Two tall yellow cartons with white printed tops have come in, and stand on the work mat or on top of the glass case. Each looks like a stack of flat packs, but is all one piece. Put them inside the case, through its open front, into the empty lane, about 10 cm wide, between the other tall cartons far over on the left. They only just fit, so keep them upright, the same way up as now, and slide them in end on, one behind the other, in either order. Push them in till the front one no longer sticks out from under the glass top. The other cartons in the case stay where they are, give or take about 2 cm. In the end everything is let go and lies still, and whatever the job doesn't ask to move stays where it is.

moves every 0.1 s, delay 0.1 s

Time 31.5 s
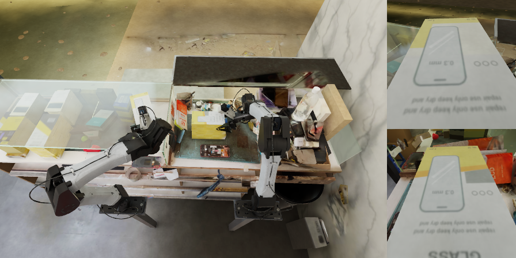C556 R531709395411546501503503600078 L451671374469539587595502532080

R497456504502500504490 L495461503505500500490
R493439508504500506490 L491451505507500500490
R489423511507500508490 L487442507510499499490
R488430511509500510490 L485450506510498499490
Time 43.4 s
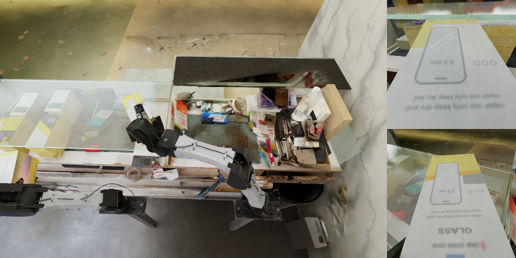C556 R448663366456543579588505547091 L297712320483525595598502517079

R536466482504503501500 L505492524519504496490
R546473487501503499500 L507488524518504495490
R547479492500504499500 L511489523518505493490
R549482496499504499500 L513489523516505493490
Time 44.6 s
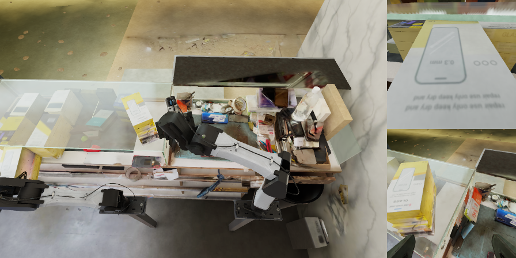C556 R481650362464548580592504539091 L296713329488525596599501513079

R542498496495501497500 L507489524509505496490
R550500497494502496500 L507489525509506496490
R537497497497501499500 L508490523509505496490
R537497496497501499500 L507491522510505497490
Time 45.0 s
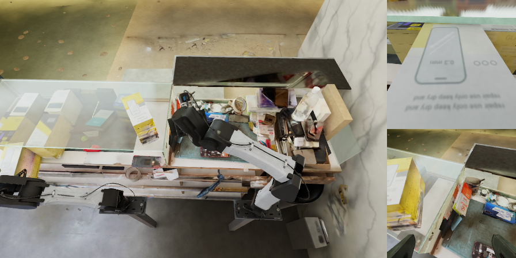C556 R494647363467552579593504536091 L295712332490528595599502510079

R541501496496500497500 L508493520510505495490
R546502497495501495500 L509493521509505495490
R536499495497500497500 L508493520510505495490
R531500494497499496500 L509494518511505495490
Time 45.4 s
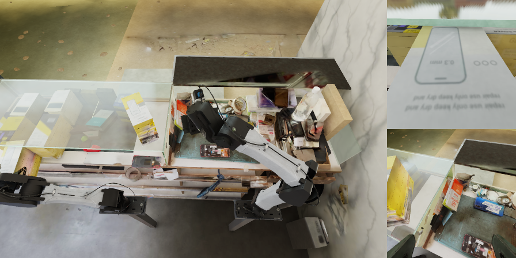C556 R506646364471556577595505532091 L295711334490531595600502509079

R528504493496498495500 L509494516512504495490
R528505494496498495500 L510495515513504495490
R524502494498498496500 L510495514513504495490
R522502493498498496500 L511495514513504494490
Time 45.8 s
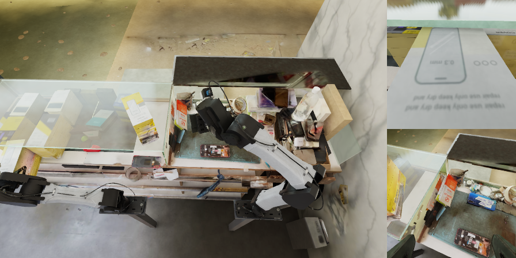C556 R513647364473560575595504531091 L294711334490532594600502509079

R519503493498498495500 L511495514513504494490
R517504494498498496500 L511495514513504494490
R516502495499498497500 L511495514513504495490
R517501494499498497500 L511495514513504495490
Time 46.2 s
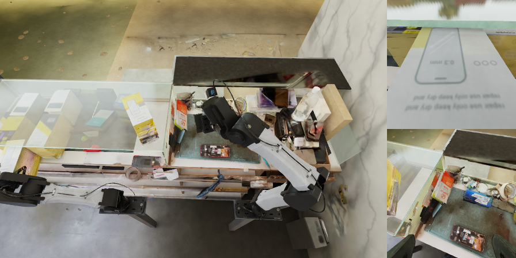C556 R516648364475563574595503530091 L294711334490532594600502509079

R517501493499498496500 L511495514513504494490
R514501494500498496500 L511495514513504494490
R511501494500498497500 L511495514513504494490
R509500494501498498500 L511495514513504494490
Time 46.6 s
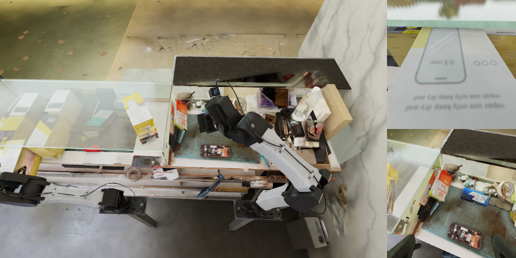C556 R519648363476564573595501530091 L294711334490532594600502509079

R509500494 L511495514513504495490
R509501494 L511495514513504495490
R508502495500498498500 L511495514513504494490
R508503495500498497500 L512495514513504494490
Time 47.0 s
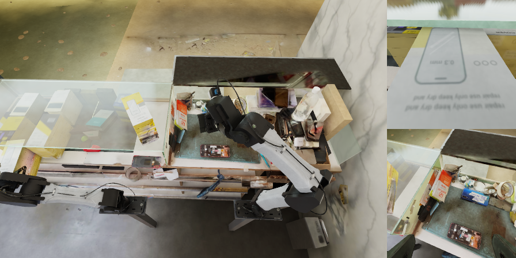C556 R519647363475563573595502531091 L294711334490532594600502509079

R508503495500498497500 L511495514513504495490
R508503495500498497500 L511495514513504495490
R508503495500498497500 L512495514513504494490
R508503495 L512495514513504494490
R507503495 L512495514513504495490
R508502495 L511495514513504495490
R507502496 L512495514513505494490
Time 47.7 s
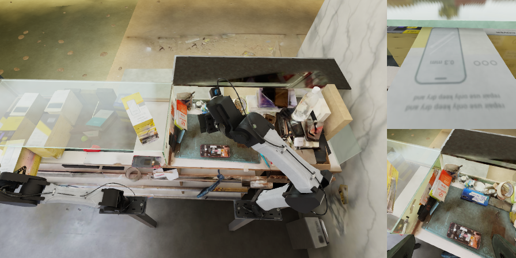C556 R519647363475563573595501531091 L294711334490532594600502509079

R506503497 L512495514513505494490
R505503497 L510495514513504496490
R505503496 L509495514513504497490
R505503496 L511495514513504495490
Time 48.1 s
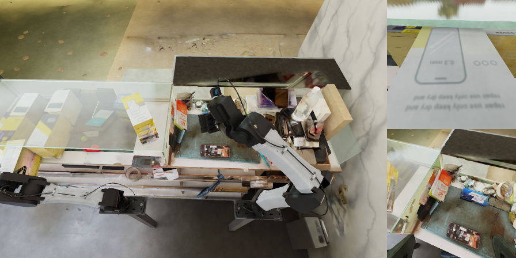C556 R520647363475563573595501532091 L294711334491532594600502509079

R505503496 L512495514513504494490
R505503496 L512495514513504495490
R505503496 L512495514513504495490
R504502497 L512496514513504494490
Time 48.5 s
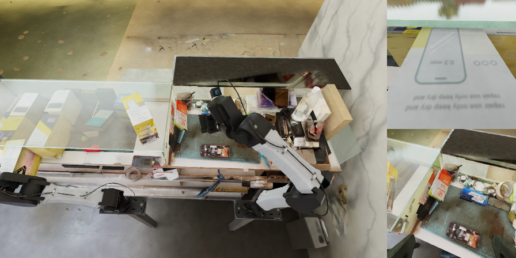C556 R520647363475564573595500532091 L294711334491532594600502509079

R503501499 L512496514513504494490
R501502500 L512495514513504494490
L512496514513504494490
L512495514513504494490
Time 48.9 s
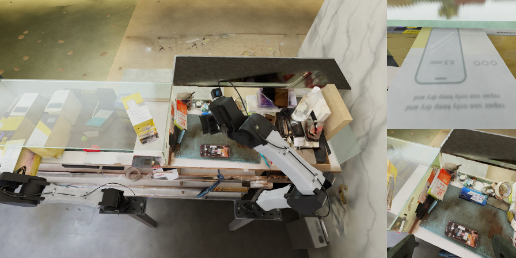C556 R521648362475564573595499532091 L294711334491532594600502509079

L512495514513504494490
L512496514513504494490
L512497516512504494490
L512499518510504493490
L511501521508504493490
L510503523506504494490
L509504529504504495490
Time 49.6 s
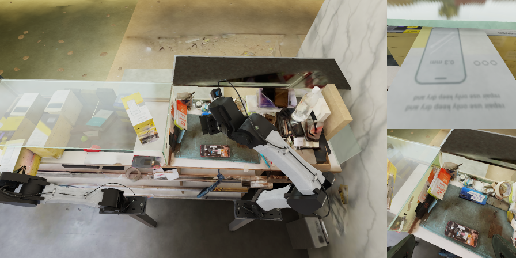C556 R521648362475564573595499533091 L293711335491532594600501510079

L509504532503505495490
L511505534501506494490
L512506534500506494490
L512507530502506494490
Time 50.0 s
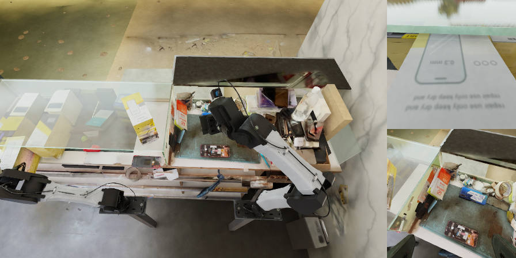C556 R521648362475564573595499533091 L292710340491536593600503509079

L512508528503505494490
L512509526504505494490
L512510525504505493490
L513510522504505493490
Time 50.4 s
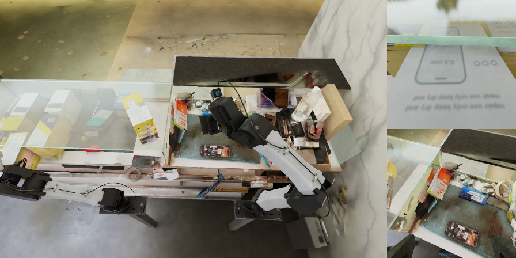C556 R521648362476564573595499533091 L291710345492538592600503507079

L512511522504505493490
L512511523504505493490
L511512524504505493490
L511513524505505493490
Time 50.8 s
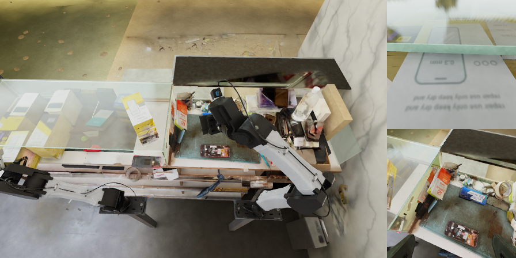C556 R521648362476564573595499532091 L291709347492540591600504507079

L511514521505505493490
L512514517506505493490
L512514515506505493490
L512514514506505493490
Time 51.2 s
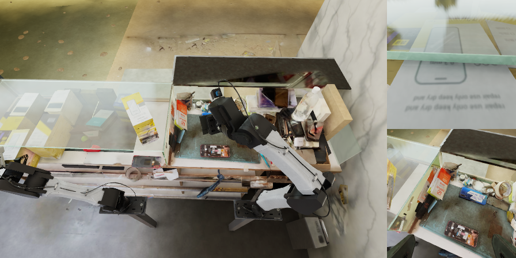C556 R521648362476564573595499532091 L291709349493540591600503507079

L512514514506505493490
L512514514506505494490
L512514514506505494490
L513514514506505494490
L513514514506505494490
L513514514506505493490
L513514514506505493490
L512514514506505494490
L512514514506505494490
L512514514506505494490
L513514514506505493490
L513514514506505493490
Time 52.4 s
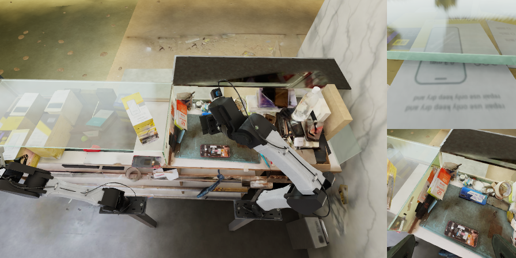C556 R521648362476564573595499532091 L291710349493540591600503506079

L512513513505505494490
L512512513504504494490
L512512512504504494490
L512512512504504494490
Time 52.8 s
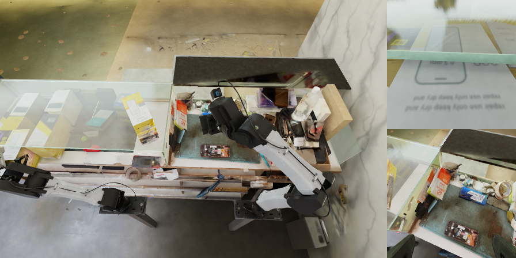C556 R521648362476564573595499532091 L291710349493539592600503506079

L512512512504504494490
L512512512504504494490
L512512512504504494490
L512512512504504494490
L511511511503504495490
L510510507503503495490
L505506503502501497514
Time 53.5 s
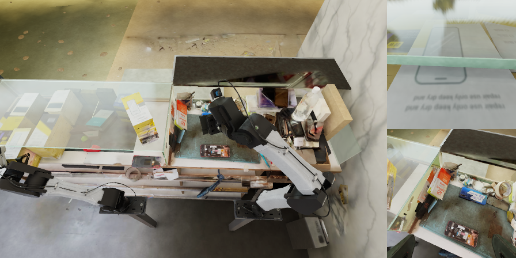C556 R521648362476564573595499532091 L292710351495538593600502504079

L502503501501500499514
L499501496500499497512
L497500489499498495500
L495498479500496495500
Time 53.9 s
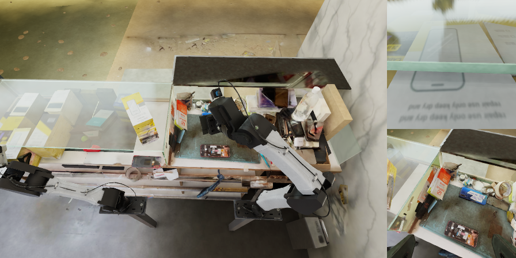C556 R521648362476564573595499532091 L292710352496539592600500504092

L494498471501495497500
L496497465501495498500
L496495460502495499500
L496494470502497501500
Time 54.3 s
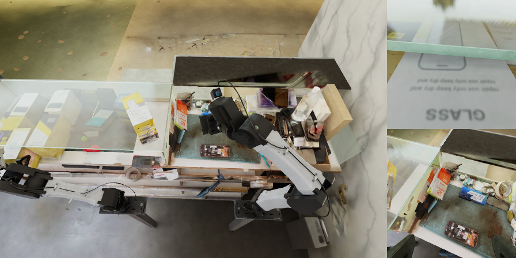C556 R521648362476564573595499532091 L292711347495540592600496507092

L496492474502498503500
L496491477502498503500
L497493477503498503500
L496495479503497502500
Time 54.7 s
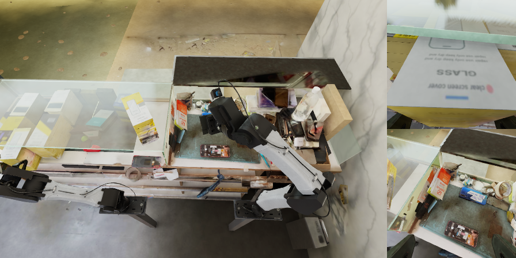C556 R521648362476564573595499532091 L292710341494541591600496508092

L497494480503497502500
L499494482503498501500
L500494482503498500500
L499493480503498500500
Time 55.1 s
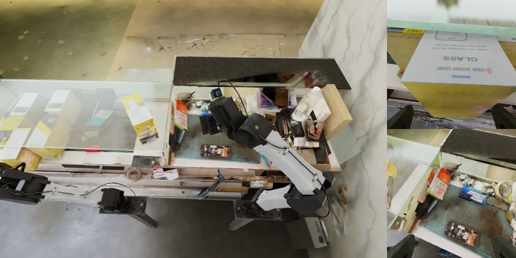C556 R521648362476564573595499532091 L292710337492541591600498510092

L498492480503497501500
L496493481503497502500
L498494485503498501500
L499494488503498501500
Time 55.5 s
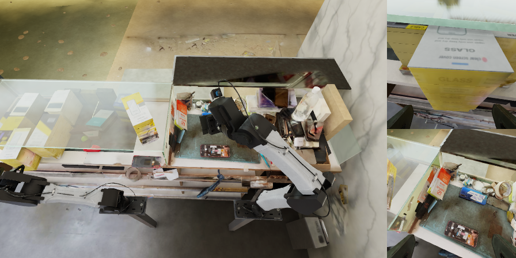C556 R521648362476564573595499532091 L292710334491541591599498511092

L499493490503499501500
L499494490503498500500
L498493490503498501500
L498494490503498500500
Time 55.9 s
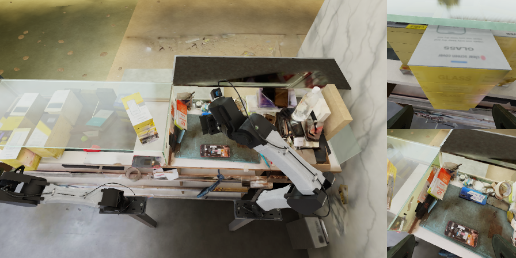C556 R521648362476564573595499532091 L292710334491541591599498510092

L499494490503498500500
L499494490503498500500
L499494490503498500500
L499494490503498500500
L499494490503498500500
L499494490503498500500
L499494491503498500500
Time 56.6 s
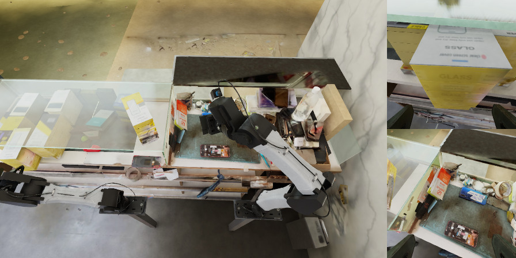C556 R521648362476564573595499532091 L291710333490541591599498511092

L500494495503499500500
L502495499
L502496501
L502496502
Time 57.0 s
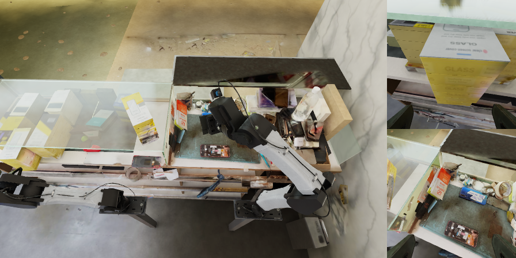C556 R521648362476564573595499532091 L291709331489540591599498513092

L502496501
L502496501
L502496501
L502497501
L502496501
L502497501
L502497501
L502497501
L502497501
L502496501
L501496501
L501496501
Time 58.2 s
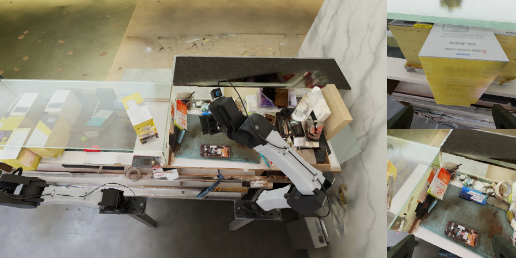C556 R521648362476564573595499532091 L291710331489539591599497513092

L501496501
L501496501501501500460
L501496501501501500460
L500495501501500501460
L498496501501500502478
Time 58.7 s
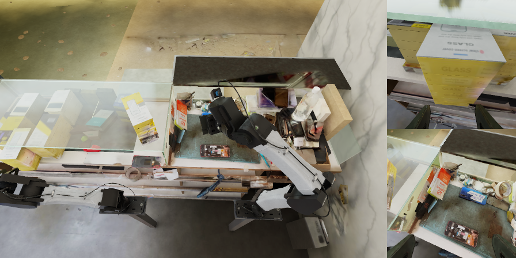C556 R521648362476564573595499532091 L292709331490539591599497512041

L499496501501500501490
L500496501
L500496501
L500497501
L504499507501500497500
L509501512501500495500
